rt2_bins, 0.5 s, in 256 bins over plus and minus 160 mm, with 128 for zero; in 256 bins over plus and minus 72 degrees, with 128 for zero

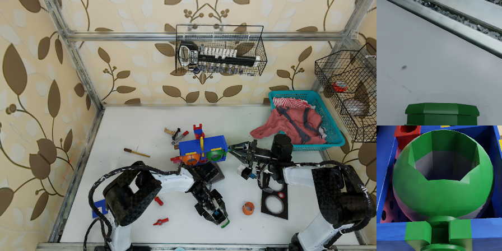R 353 -102 161, 32 94 -10, 16 5 99, 16. L 128 -52 40, -47 -57 -67, -57 78 -27, 44. Camera -120 54 893, 63 2 -78, 1 -100 -2

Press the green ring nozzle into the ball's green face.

0 128 128 128 128 128 128 219 147 130 157 156 131 181 255
